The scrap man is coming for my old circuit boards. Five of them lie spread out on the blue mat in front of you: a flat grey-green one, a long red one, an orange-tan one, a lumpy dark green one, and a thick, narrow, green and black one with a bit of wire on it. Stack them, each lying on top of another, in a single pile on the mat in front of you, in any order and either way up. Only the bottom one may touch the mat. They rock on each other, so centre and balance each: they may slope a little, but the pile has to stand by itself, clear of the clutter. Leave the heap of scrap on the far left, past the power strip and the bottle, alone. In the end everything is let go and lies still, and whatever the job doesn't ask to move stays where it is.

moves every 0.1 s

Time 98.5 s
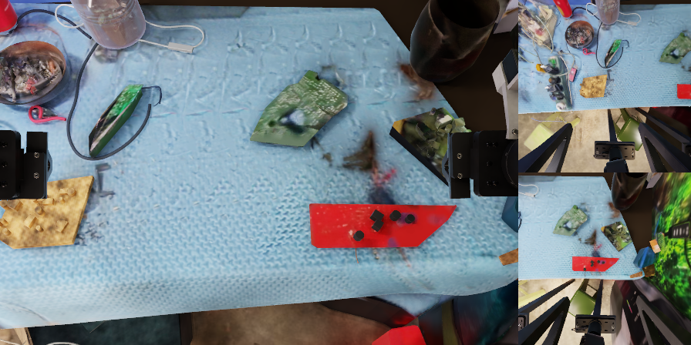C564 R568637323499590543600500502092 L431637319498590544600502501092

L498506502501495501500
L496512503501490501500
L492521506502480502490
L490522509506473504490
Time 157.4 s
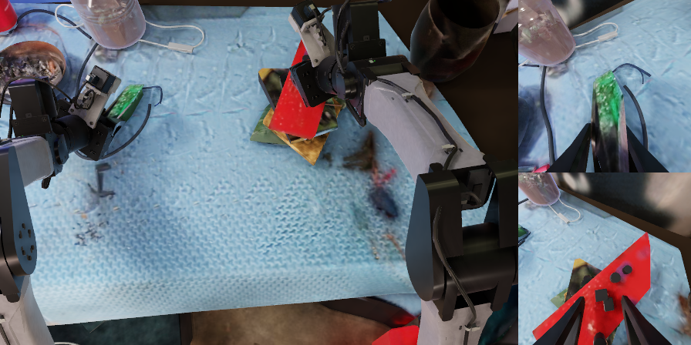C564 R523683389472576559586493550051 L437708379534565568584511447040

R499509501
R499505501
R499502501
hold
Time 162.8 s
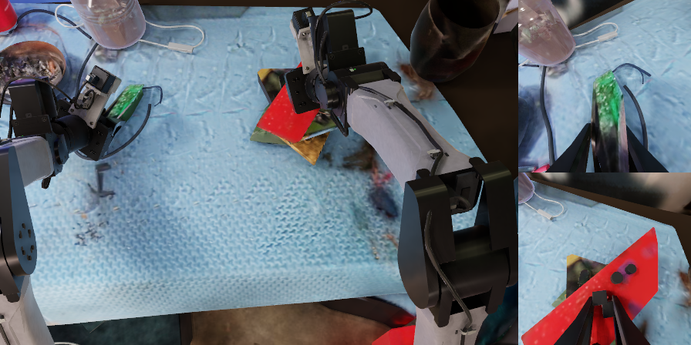C564 R523686386486579559595493532026 L437708379534565568584511447040

R497477520511524504490
R497477521511524504490
R496478522511524504490
R497486520510525503490
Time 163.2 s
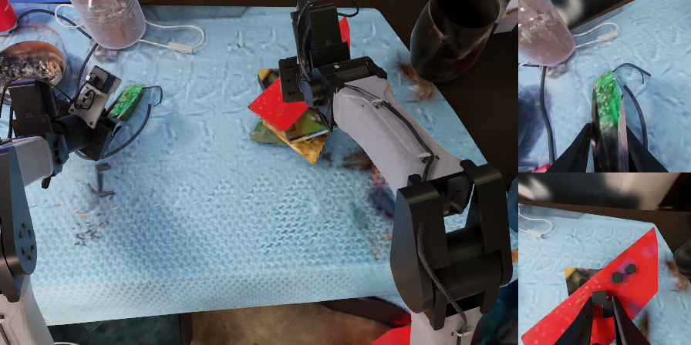C564 R523682387498577564599493512026 L437708379534565568584511447040

R497494518508525502490
R497502517506524502490
R498505516505524502490
R499505514505521502490
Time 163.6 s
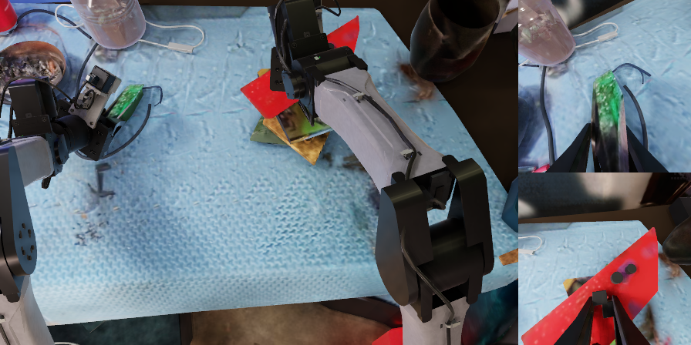C564 R522679389510575565599494491026 L437708379534565568584511447040

R499503514505518501490
R499503512505512501490
R498503512505508500490
R497504511505505500490
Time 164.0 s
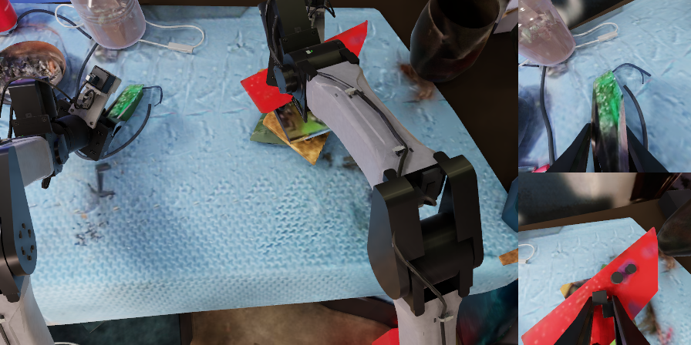C564 R523679389518576563598494479026 L437708379534565568584511447040

R496503512505504500490
R495503513506504500490
R495502512505503500490
R495499510505501501490
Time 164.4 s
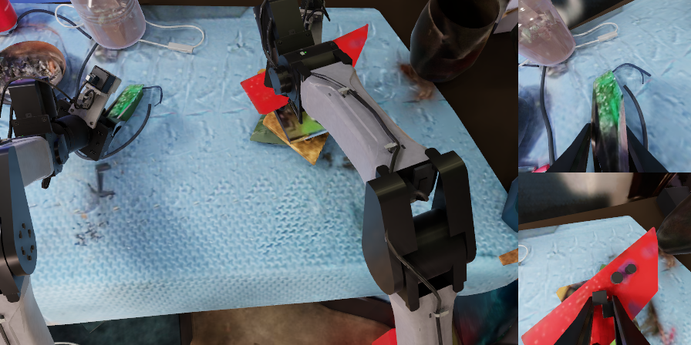C564 R523682390521575562597493477026 L437708379534565568584511447040

R496494509506501502490
R498492508505500502490
R499494505503500501490
R499497501
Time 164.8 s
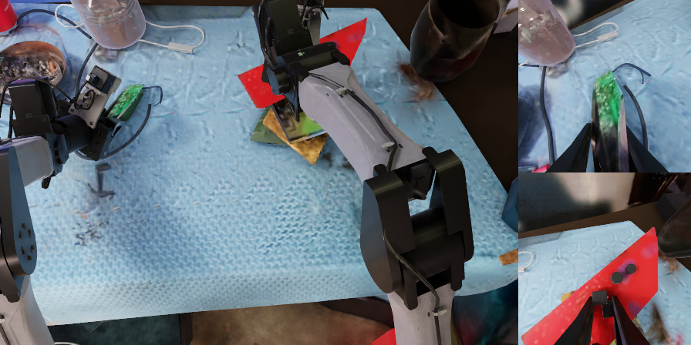C564 R522680393520573566597495476026 L437708379534565568584511447040

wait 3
R500505500
R499511501498500499490
R499515500497500499490
R500519500496500498490
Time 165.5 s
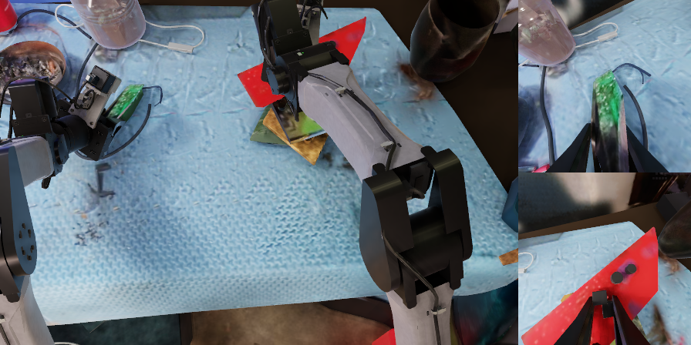C564 R522681393520573566597495476026 L437708379534565568584511447040

R500519499496500498490
R500518498496500498490
R500512498497500499490
R500509498
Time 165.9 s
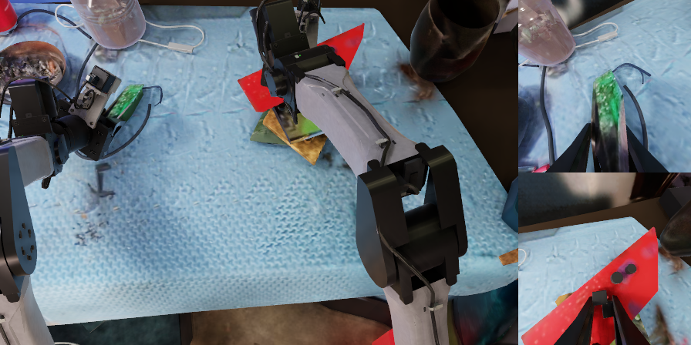C564 R522684393521574564597494476026 L437708379534565568584511447040

R500507498
R500508498
R500507498
R500507498
R500507498498500499524
R500506498498500499524
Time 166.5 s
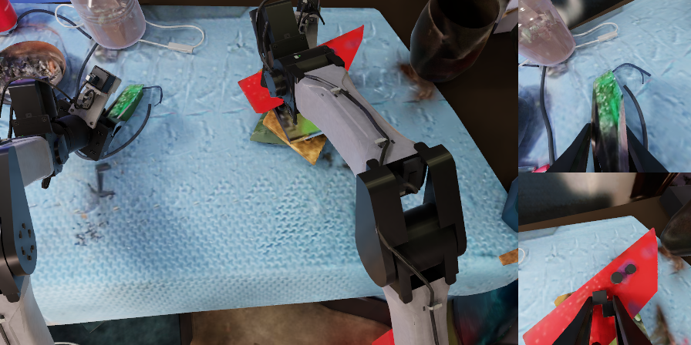C564 R522685393521574564597493476028 L437708379534565568584511447040

R500504499499500499520
R500504498
R501505498
R501505498
